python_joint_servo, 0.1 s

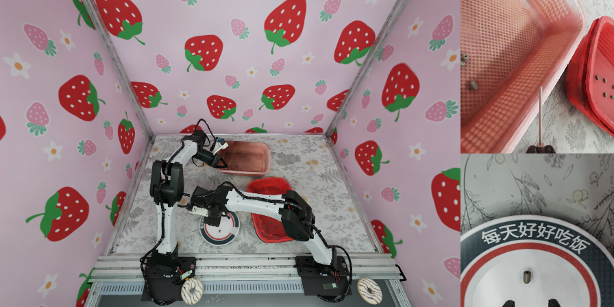R joints 68 126 106 -56 0 -10, 177 145 61, 8 22 -97, 98 -20 3, 22. L joints -12 127 105 -59 53 28, 420 85 116, -7 -80 -59, -66 -41 63, 4. Camera -124 63 878, 63 0 -77, -1 -100 0
right.servo_j([1.195, 2.199, 1.846, -0.980, 0.005, -0.177])
right.gripper.move(0.022)
left.servo_j([-0.201, 2.216, 1.836, -1.034, 0.920, 0.486])
left.gripper.move(0.004)

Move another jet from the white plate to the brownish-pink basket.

right.servo_j([1.202, 2.212, 1.877, -1.048, -0.007, -0.072])
left.servo_j([-0.201, 2.219, 1.851, -1.046, 0.925, 0.499])
left.gripper.move(0.000)
